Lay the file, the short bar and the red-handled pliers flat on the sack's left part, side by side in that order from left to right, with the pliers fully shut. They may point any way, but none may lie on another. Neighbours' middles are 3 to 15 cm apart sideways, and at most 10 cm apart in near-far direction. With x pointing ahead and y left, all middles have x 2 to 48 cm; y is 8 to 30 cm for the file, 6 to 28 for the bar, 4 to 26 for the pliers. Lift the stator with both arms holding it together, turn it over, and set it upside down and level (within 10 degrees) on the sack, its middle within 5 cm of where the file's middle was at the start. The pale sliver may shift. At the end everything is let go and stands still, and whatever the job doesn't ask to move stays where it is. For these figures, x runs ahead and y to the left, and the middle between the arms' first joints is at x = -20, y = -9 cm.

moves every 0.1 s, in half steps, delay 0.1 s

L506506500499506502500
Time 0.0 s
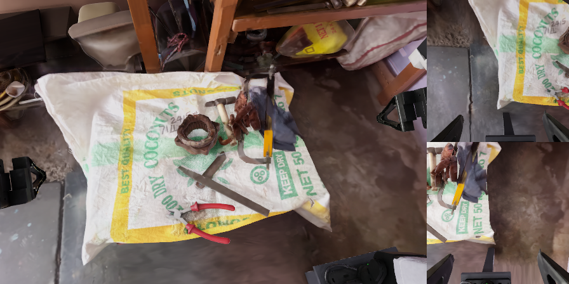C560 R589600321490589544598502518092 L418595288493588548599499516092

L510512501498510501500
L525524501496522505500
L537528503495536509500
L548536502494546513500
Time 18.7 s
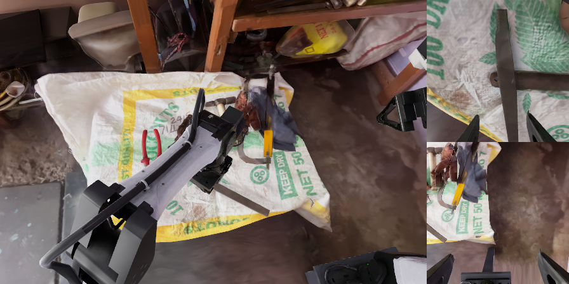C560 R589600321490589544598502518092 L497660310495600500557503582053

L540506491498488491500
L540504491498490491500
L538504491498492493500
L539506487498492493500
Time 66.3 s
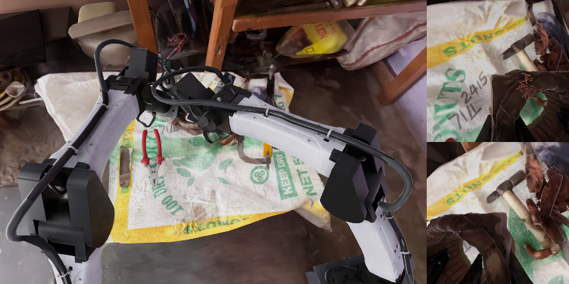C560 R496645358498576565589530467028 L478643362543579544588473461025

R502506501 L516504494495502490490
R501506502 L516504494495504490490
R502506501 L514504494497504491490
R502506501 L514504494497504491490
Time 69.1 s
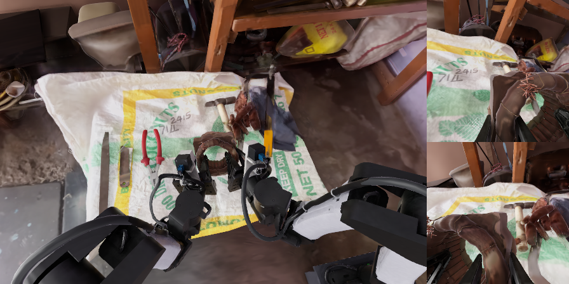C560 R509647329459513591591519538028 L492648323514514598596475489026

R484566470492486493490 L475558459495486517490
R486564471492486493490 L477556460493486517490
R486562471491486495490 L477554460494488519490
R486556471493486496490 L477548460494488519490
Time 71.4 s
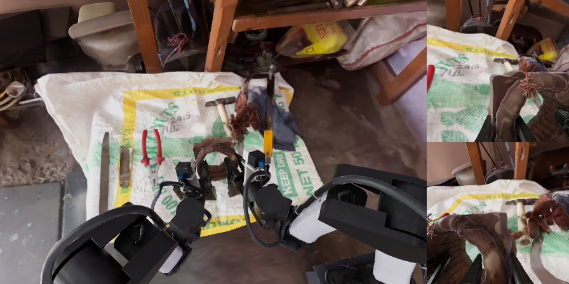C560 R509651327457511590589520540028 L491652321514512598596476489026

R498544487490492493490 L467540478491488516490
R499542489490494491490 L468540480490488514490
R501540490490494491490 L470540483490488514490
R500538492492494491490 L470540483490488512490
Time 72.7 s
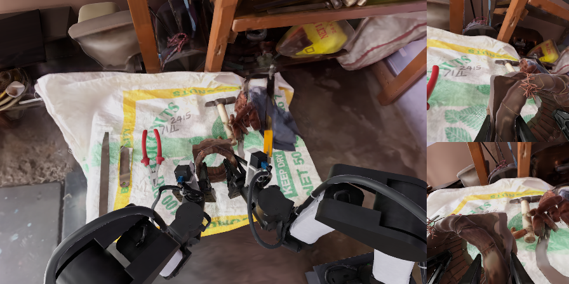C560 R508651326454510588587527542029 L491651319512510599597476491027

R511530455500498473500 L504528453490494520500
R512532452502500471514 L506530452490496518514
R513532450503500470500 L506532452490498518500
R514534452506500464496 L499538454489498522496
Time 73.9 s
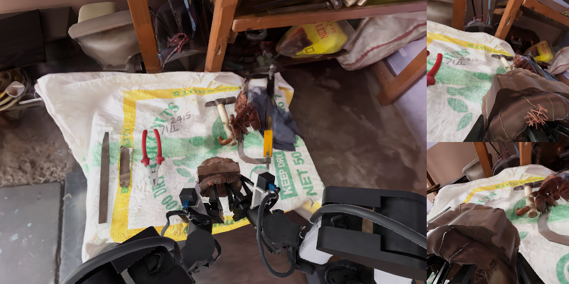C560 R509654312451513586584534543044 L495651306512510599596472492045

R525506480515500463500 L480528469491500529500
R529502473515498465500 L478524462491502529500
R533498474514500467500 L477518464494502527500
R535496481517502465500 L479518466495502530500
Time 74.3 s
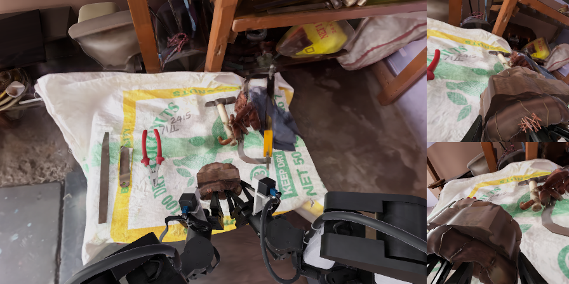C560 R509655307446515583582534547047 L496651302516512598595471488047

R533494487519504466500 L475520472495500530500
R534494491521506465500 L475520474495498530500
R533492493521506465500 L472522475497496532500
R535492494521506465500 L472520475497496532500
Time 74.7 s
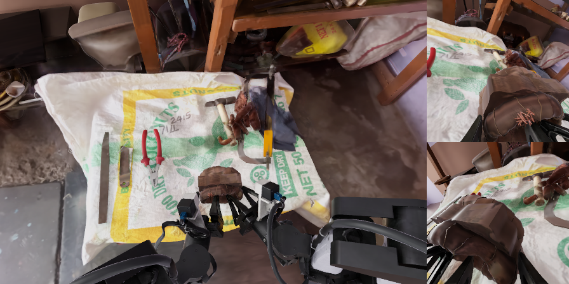C560 R510655303442517580579535550047 L496651298521512597594470484047

R534492498522508467500 L469522478497494532500
R532492503524510468500 L469522485497492532500
R531494509525512466500 L467524490497490532500
R530494511525512466500 L466524494498490533500
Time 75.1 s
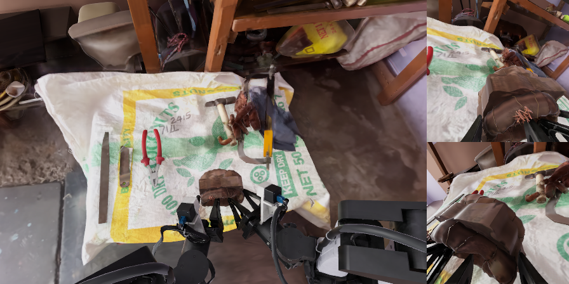C560 R511655301440517578578535552047 L497650296523512597593470481047

R530494511525512466500 L466524494498490533500
R530494511525512466500 L466524494498490533500
R530494513524512468500 L466524494497490532500
R528496517524514470500 L468524497497488530500
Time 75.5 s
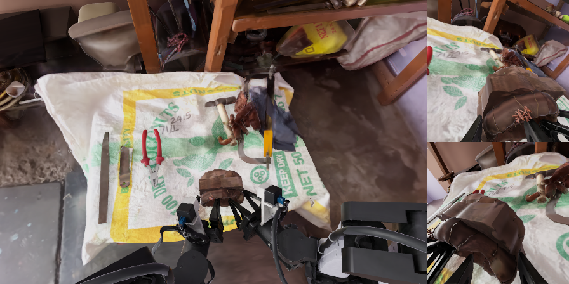C560 R511654300440518578578534553047 L497650295524512596594470481047

R526498518521514473500 L467522498498488529500
R526498518518514474500 L468520501499488525500
R525500520515514477500 L470516503501488519500
R521500519513512483500 L475512505500490513500
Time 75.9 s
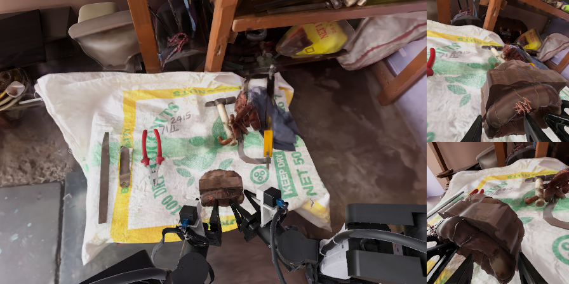C560 R512654300441517579580527554047 L496651294523515596596478481047

R519504514510510486500 L482512505500492508500
R514504510507506490500 L489510503499494504500
R508506507504504493500 L495506503
R507506504
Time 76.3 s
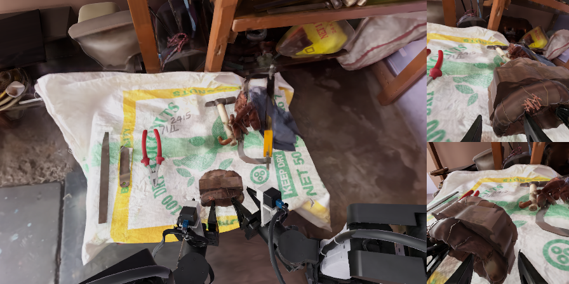C560 R513653301444517581583519553047 L494653294519515597597483484047

R505506504
R503504503
R502504501
hold
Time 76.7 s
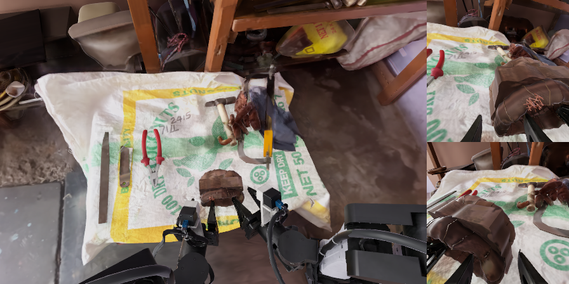C560 R514654302445517582584518552047 L494653294519516597597483484047

hold
hold
hold
R500500492 L501498496
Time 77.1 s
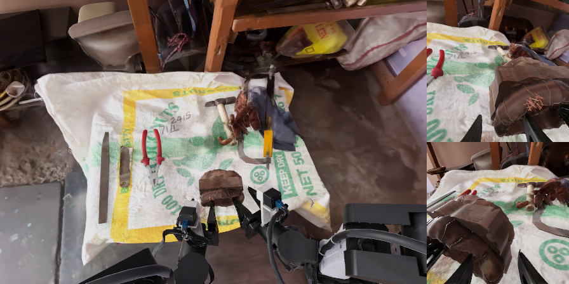C560 R514654302446517582584517552047 L494653294519516597597483484047

R502500486 L503498490
R506496473496500501500 L504494480499500498500
R508492459495500503500 L503492470497500497500
R508476459484500510500 L500478466489502488500
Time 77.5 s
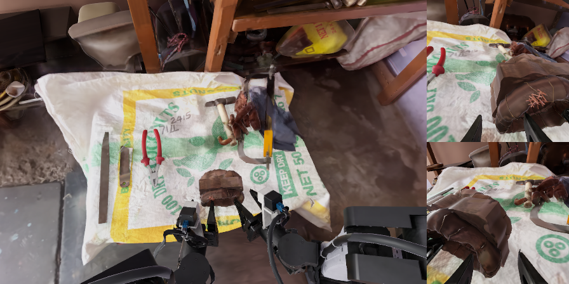C560 R515656300447519582585515551047 L494654293518518597598484485047

R512468468476502518500 L495466469484500478500
R513452479466504530506 L492452477477498464506
R508452481458502535506 L496452478473500457506
R504452480453502538506 L499450481471502450506
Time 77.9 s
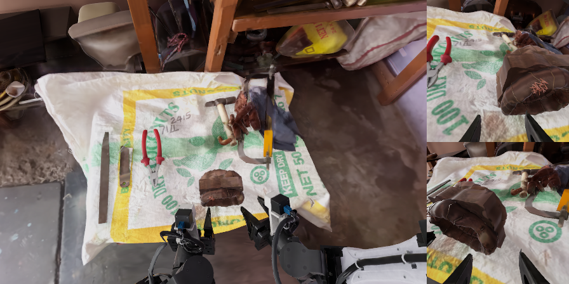C560 R520654295449530581586519547051 L490653289516532593598482489051

R494452479449500543500 L506448487469502445500
R484446483447500545500 L511446491469502445500
R482446482445498544500 L517442493467504444500
R483446480446498542506 L517444491466504446506
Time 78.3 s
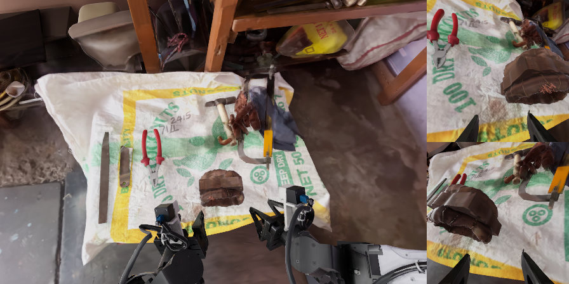C560 R525651293449544574585537536055 L485650286520547586593464498055

R484448478446496540506 L517444491465504448506
R480452484445500536505 L522448496467502450505
R476456489447502532500 L525452501466500454500
R472460496446504528500 L526460510464496460500
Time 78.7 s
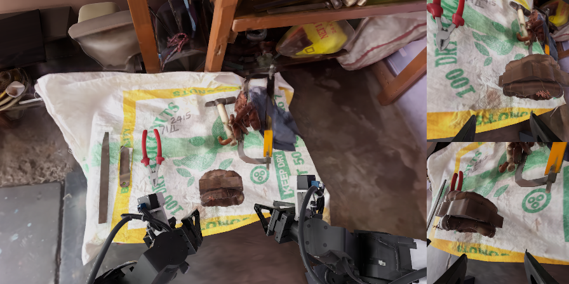C560 R527648293447556564581555520062 L483646285527561575585448511062

R473464500447508524500 L526464516463492464500
R470468502448510522506 L527468521464490466506
R472474504448510520506 L525472520464488468506
R474474505446510519505 L523472521463488470505
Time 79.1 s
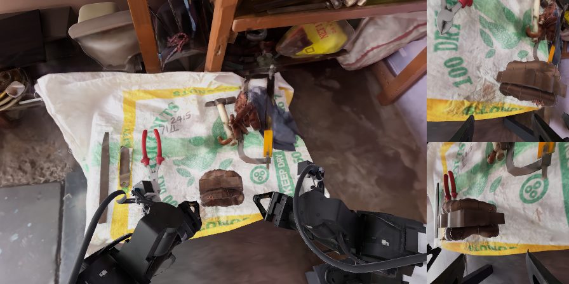C560 R527646295449568553579562497067 L483644288529573562576443531067

R474472505447510517500 L520470523463488470500
R472470504449512518500 L522468523463488470500
R471470506448512520500 L522470523463488470500
R473470507449512518506 L522470523465486471505
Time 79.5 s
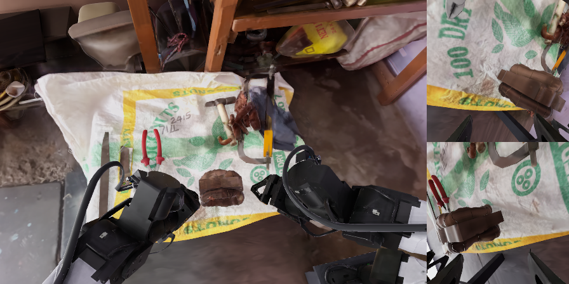C560 R527646298453579539575559472070 L482643291531583546566446552070

R473470507449512518506 L522472523464486473505
R473468507451512519505 L522472523464486473506
R473468507451512519500 L522472525464486473500
R475468507449514518500 L520472525462486472500
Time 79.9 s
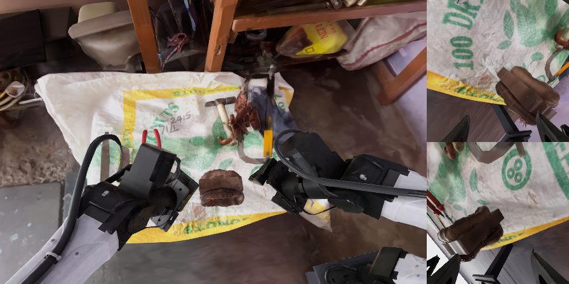C560 R526646302454586524570551449077 L482643295534589530555455570077

R472466508449514518500 L520472525462486472500
R472466508451514519506 L520472525465486471505
R472466508451514519506 L522472525464486473505
R474466509451514519505 L520472525464484473505
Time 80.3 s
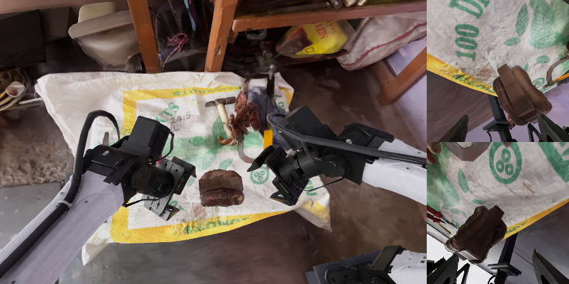C560 R526645304454589506562536431082 L482642298540591512544469584082

R476466512451516519500 L521472527464484473500
R474468511451516519500 L519476527464484473500
R472470510451516519500 L521478527464484473500
R468474509451518519500 L526484525464484475500
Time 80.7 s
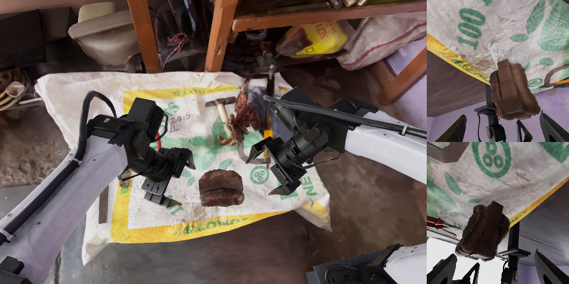C560 R525645307452587488553518417085 L482641302548588496533486593085

R465478506451518517500 L529488523464482475500
R465480506451518517506 L531492522464482475505
R465480504456518516506 L527492521468482476505
R470478503464514516500 L526490518475486478500
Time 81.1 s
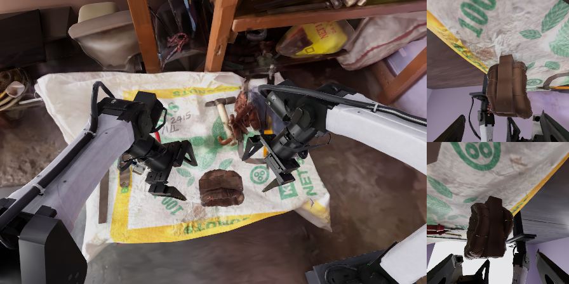C560 R522646308449581473544498410089 L484643304556581482524505597089

R472476502466514515500 L525488516477486480500
R474478505466514515500 L525488516475488480500
R475480507467514513500 L520490516476488482500
R475480505471512512500 L518492516482488484500
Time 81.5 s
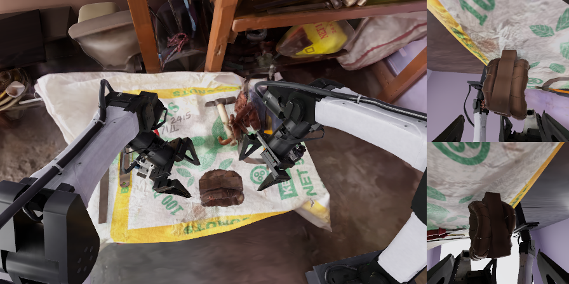C560 R520648309445575463537483409091 L486644306563573473518520596090

R478478504475510513500 L517490513486490485500
R480474503481508513500 L516486511491492487500
R485474502488506511500 L514488510497494489500
R485474500493504510500 L510488507498496491500
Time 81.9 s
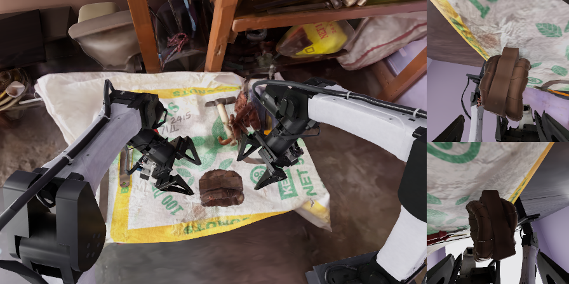C560 R519648309443571459535477409091 L487645306566569471515525596090

R487474500493504510500 L508488507500498494500
R487474500493502510500 L508490507500498494500
R489478501495502509500 L508490509500498494500
R493488502498502506500 L507492504500498494500
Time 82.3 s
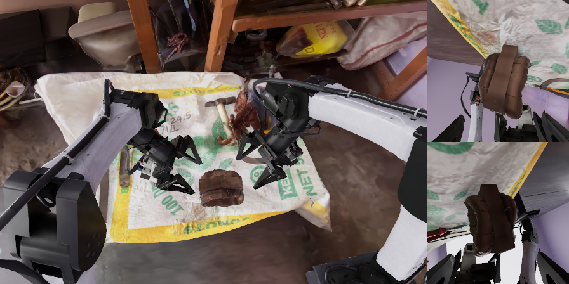C560 R517646309440569459535475409091 L488644307567569471515525596090

R498496499 L504496501
L502498501
hold
hold
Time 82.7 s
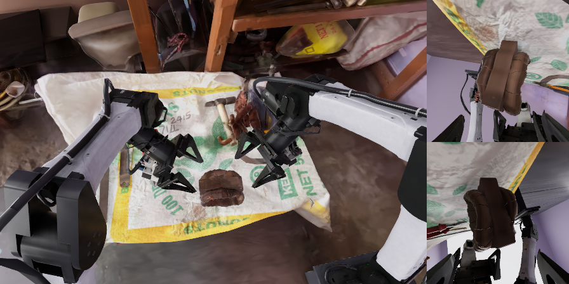C560 R517645309439567458534475409091 L489643307569567472515525596090

hold
R495508496 L507508498
R488514492500498500500 L514514494499498502500
R483520487 L520520489
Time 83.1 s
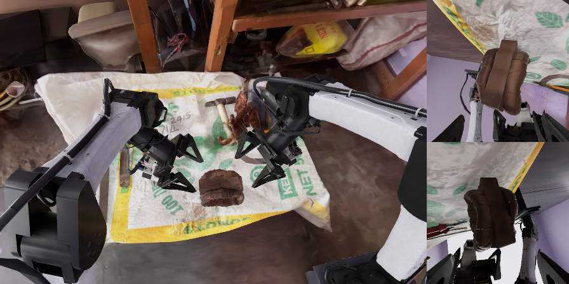C560 R516645310438567459534475409091 L489643308569567473514524596090

R483524480 L522522482
R483528474495496496500 L523514478
R485528473493494496500 L523510478498500499500
R490524478495496496500 L518502480
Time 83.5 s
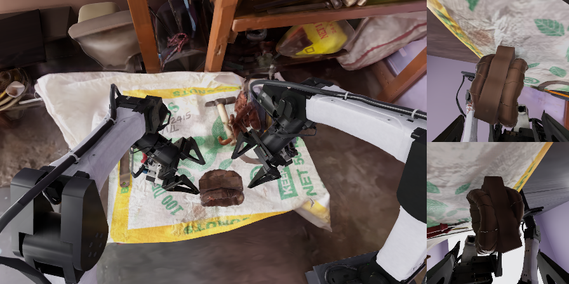C560 R514646309438567460534477409091 L490648308569567473512526596090

R489524480495496496500 L518498482
R488524478495496496500 L520494483
R486526477497496497500 L522496482
R490526478495496496500 L520492481
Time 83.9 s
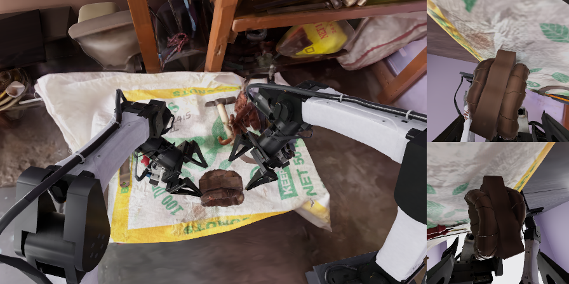C560 R512648309438567459535477409091 L492651307569567473511527596090

R496522480495496496500 L515486484
R497518482495496496500 L510482486
R497516482495496496500 L508482488
R497516482497496497500 L508482488
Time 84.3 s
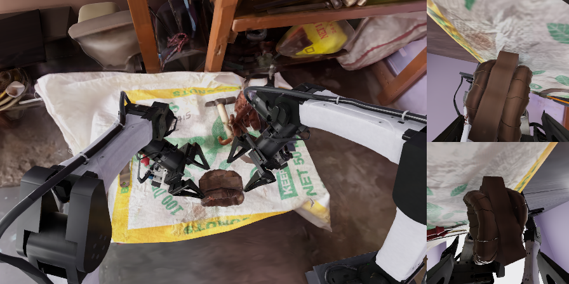C560 R512649308438567459535476409091 L493651306569567472511528595090

R499516483 L509484490
R500512485 L506490493
R500508494 L501498496
R499504498
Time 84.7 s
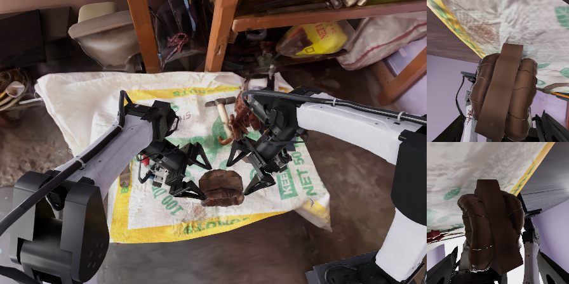C560 R512650306440567457536475410091 L494649305569567473512526596090

hold
hold
hold
R502500501500500500460 L499502502500498500460
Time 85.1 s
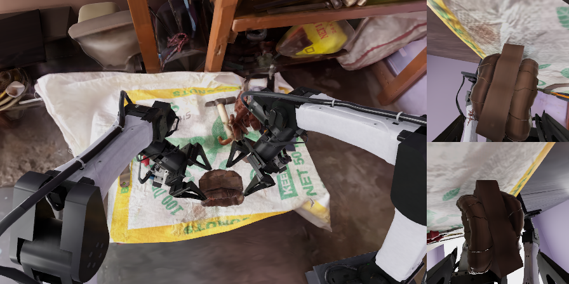C560 R511650306440567457536474410091 L494649304569567473512526596090

R502500501500500500460 L500502500500498500460
R502500501500500500460 L500500500499498502460
R502500501500500500460 L498498499498498501460
R500500500500500500460 L500498500499500502460
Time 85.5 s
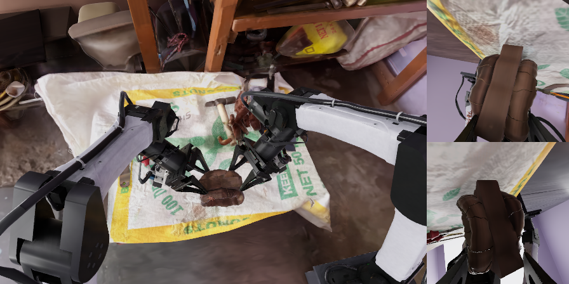C560 R511650306440567457536475410058 L494650305569567473512525596056

R502500501500500500460 L499498502500500500460
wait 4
R501492498504500501490 L500490500506500502490
R500482494510500501490 L499482496510500501490
R502458488522500502490 L501460490522500502490
R501436484532500503490 L500438485532500503490
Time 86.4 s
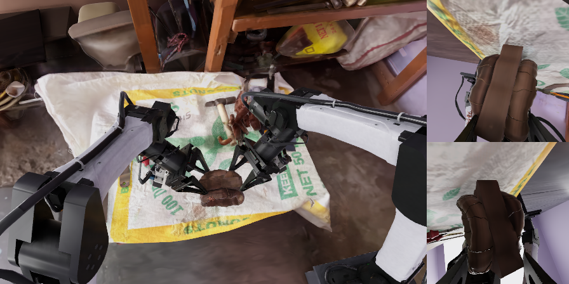C560 R511650305439567458537476410058 L494649304569568475512524596056

R503416482543500504490 L501418484543500504490
R502396486550502509490 L503400484549500502490
R502390494554502516490 L507394490556500496490
R500392500556500521490 L508400500560500495490
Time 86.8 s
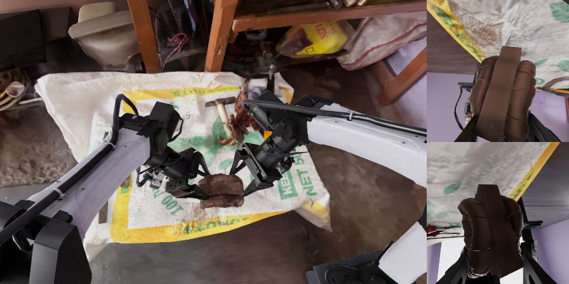C560 R512647302443576469539492408058 L494645301562577486511509599056

R502410509556498521490 L508416507560500495490
R503420511554494522490 L508428509558500494490
R503424511556494523490 L508432509559500497490
R502420513558492524490 L509430511563502498490
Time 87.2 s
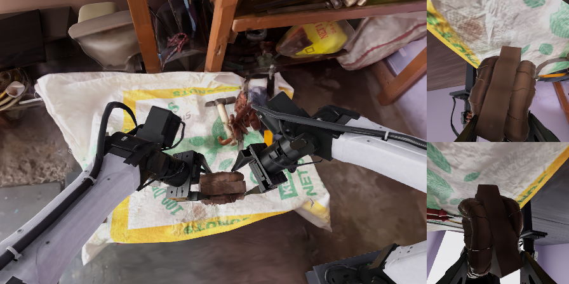C560 R513643303441579487541515410058 L495641300559580507508486599056

R502420515562492523490 L507430512565504499490
R501424517566492524490 L506432514569504500490
R500434513568494524490 L505444512570506502490
R500442508568494523490 L503452509572508505490
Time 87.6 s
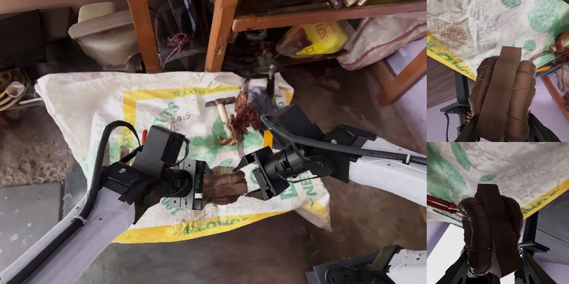C560 R513643303437578503542537417058 L496641300556578527507464593056

R500446508570494523490 L504456507572510505490
R499448510573494522490 L501458511573510507490
R500448515575494520490 L500458515576510510490
R499448518578496519490 L499458518578510511490
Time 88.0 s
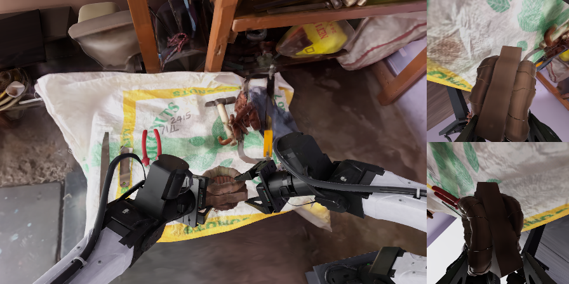C560 R514647301432571518540556428058 L497645297555572544509443582056

R498448522580496518490 L498458522580508513490
R496450526583496516490 L497460524581506516490
R498452529581498516490 L497460524578506517490
R499452531581500514490 L496462528576504519490
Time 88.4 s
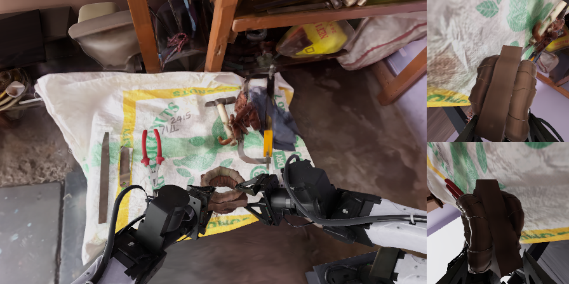C560 R514652299426559532536575444058 L497650295554559559512424564056

R498458535572502511490 L495468530566502518490
R497470537561504506490 L496480534556500517490
R495480536549504502490 L497492532543498515490
R495486536543506502490 L495498530538498513490
